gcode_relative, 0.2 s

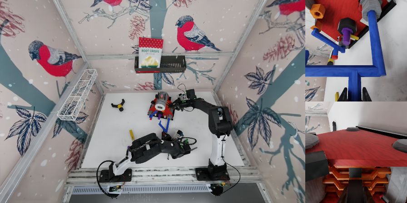R 474 -88 119, 23 84 -49, -12 -48 -87, 18. L 256 -18 69, 90 31 -30, -12 -48 -87, 18. Camera -124 54 897, 64 1 -77, -1 -100 -2

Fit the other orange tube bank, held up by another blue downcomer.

T1 G91 G1 X0.0 Y0.0 Z0.0 A0.0 B0.0 C0.0 S4.3
T2 G91 G1 X3.7 Y-1.0 Z0.2 A0.0 B0.0 C0.0 S2.0
